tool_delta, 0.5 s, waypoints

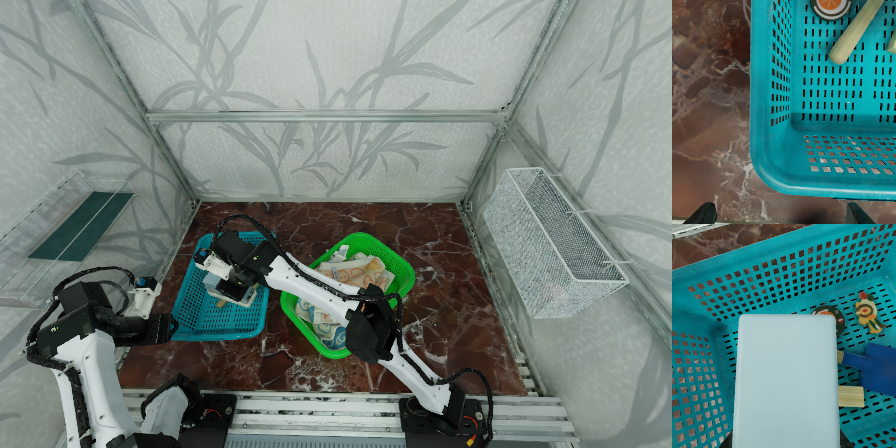R -300 648 336, -61 78 15, 29 5 95, 42. L -445 660 229, -2 92 39, 100 -1 6, 65. Camera 820, -2 77 64, 100 2 0

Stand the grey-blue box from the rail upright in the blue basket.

R470471564519497464489 L500500500500500500501
